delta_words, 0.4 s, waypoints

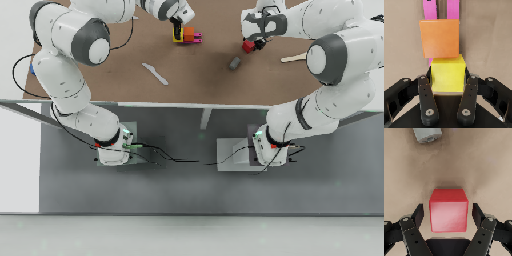R 310 994 671, 1 100 -1, -60 1 80, 76. L -61 972 717, 0 100 0, -2 0 -100, 51. Camera 1028, 1 97 22, 100 -1 0

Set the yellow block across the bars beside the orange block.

R down 1 tipaway 0 open 1 L right 4 down 3 away 6 ccw 1 close 40
